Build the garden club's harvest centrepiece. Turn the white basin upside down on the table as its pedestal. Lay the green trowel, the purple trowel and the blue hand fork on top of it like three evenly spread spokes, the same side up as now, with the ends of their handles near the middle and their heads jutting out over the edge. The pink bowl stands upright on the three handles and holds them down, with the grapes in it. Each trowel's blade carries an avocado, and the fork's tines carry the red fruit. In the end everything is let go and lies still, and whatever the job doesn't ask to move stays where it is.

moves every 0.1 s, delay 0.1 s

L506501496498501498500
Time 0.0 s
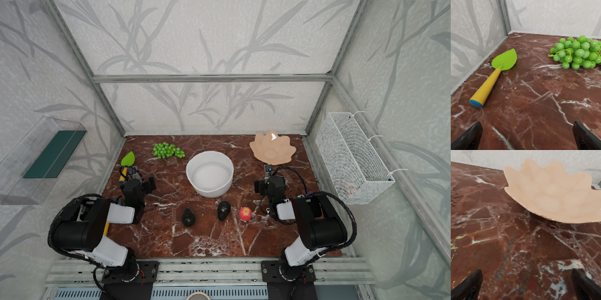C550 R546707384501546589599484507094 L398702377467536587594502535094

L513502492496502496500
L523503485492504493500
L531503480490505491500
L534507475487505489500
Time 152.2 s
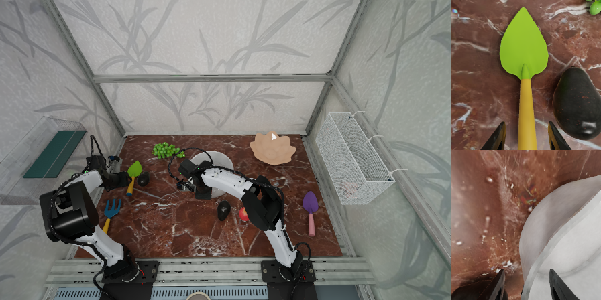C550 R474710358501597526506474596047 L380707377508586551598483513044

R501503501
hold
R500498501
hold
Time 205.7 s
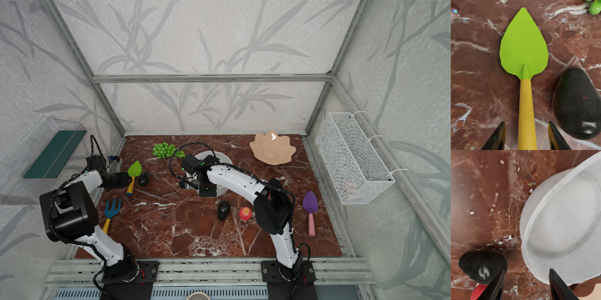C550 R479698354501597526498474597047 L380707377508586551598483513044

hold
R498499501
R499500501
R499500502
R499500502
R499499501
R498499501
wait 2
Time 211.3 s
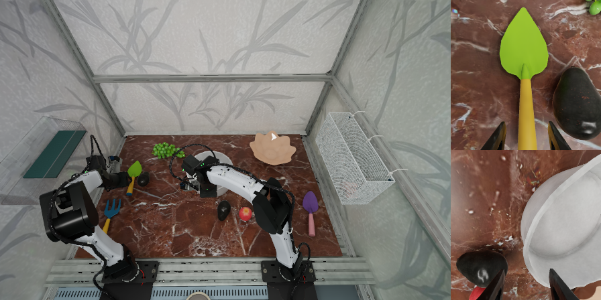C550 R480699355501597526496474597047 L380707377508586551598483513044

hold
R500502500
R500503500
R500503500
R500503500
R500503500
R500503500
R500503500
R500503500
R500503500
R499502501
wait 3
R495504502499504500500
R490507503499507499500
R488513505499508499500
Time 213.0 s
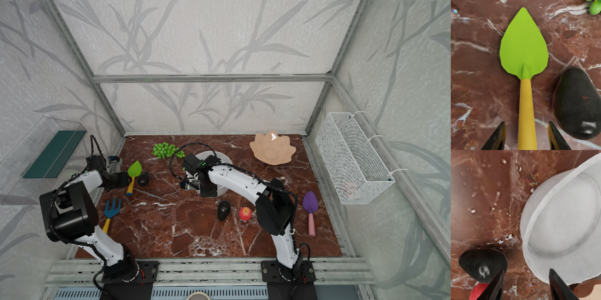C550 R480698354500597526497474597047 L380707377508586551598483513044

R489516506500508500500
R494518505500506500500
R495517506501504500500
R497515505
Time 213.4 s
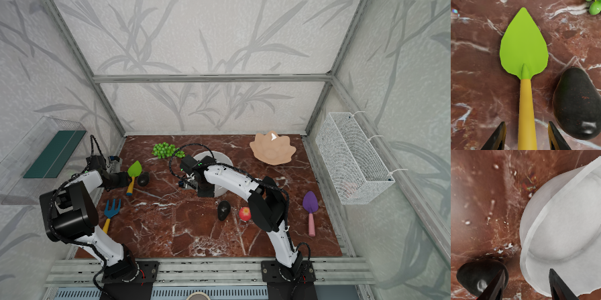C550 R477702356502597525503475597047 L380707377508586551598483513044

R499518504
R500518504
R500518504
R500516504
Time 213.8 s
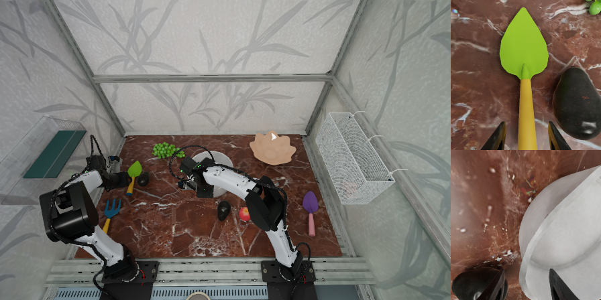C550 R476706357501597525504475597047 L380707377508586551598483513044

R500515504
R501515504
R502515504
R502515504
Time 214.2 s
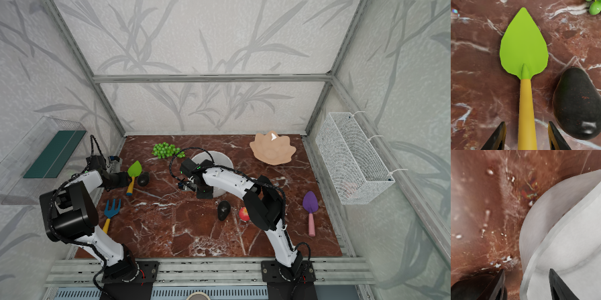C550 R476709358501597525504475597047 L380707377508586551598483513044

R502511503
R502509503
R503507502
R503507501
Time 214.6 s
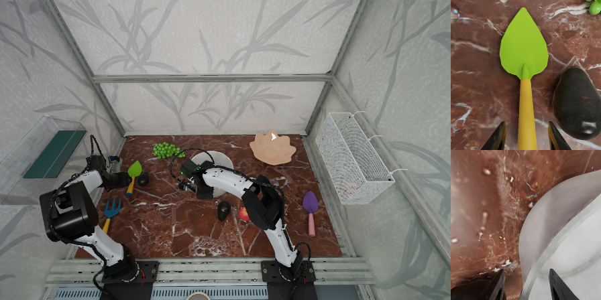C550 R475710358501597525505475597047 L380707377508586551598483513044

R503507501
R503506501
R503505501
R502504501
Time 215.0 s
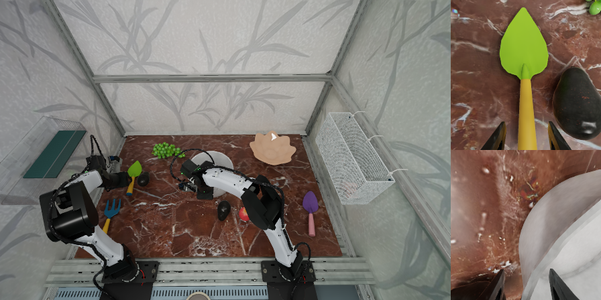C550 R476711358502597525505475597047 L380707377508586551598483513044

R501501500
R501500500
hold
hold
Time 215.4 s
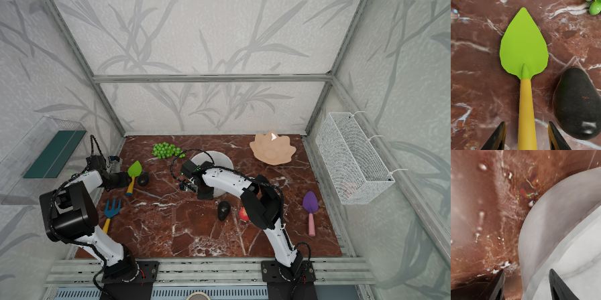C550 R476712358503597525504475597047 L380707377508586551598483513044

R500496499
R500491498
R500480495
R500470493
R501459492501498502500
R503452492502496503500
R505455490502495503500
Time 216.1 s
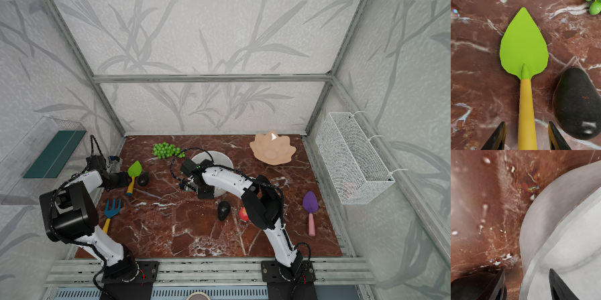C550 R478709357505597523504477597047 L380707377508586551598483513044

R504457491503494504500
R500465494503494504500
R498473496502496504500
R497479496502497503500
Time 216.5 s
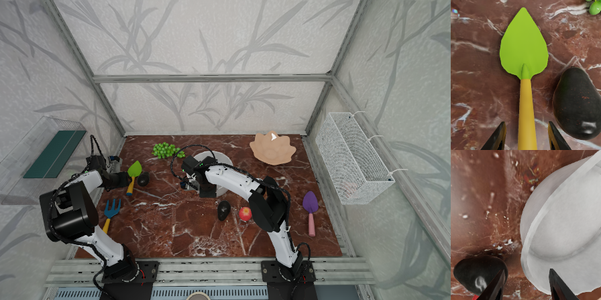C550 R480703356504597524501476597047 L380707377508586551598483513044

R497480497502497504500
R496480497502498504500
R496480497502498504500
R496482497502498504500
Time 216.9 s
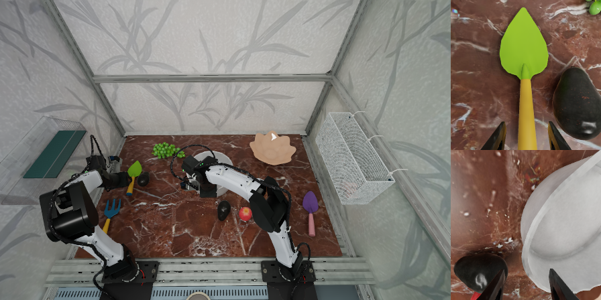C550 R480702355504597524500476597047 L380707377508586551598483513044

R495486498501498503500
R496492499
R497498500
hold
